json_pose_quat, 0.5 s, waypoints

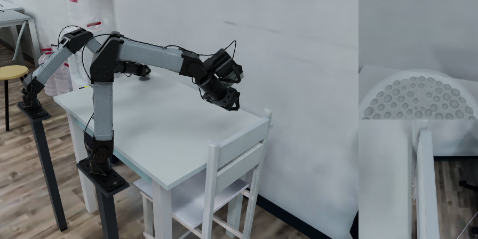R 410 -503 209, 71 -2 -71, -1 -100 2, 55. L 651 314 47, 92 19 -34, 20 -98 0, 53. Camera -368 -1109 696, 58 65 -49, 74 -67 0
{"right": {"position": [0.410, -0.503, 0.209], "rotation": [0.011, 0.924, 0.001, 0.383], "gripper": 0.055}, "left": {"position": [0.651, 0.314, 0.047], "rotation": [0.058, -0.815, -0.080, -0.571], "gripper": 0.053}}

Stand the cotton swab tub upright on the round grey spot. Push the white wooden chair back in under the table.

{"right": {"position": [0.407, -0.505, 0.198], "rotation": [-0.002, 0.927, -0.006, 0.374], "gripper": 0.056}, "left": {"position": [0.653, 0.311, 0.026], "rotation": [0.053, -0.816, -0.063, -0.572], "gripper": 0.013}}
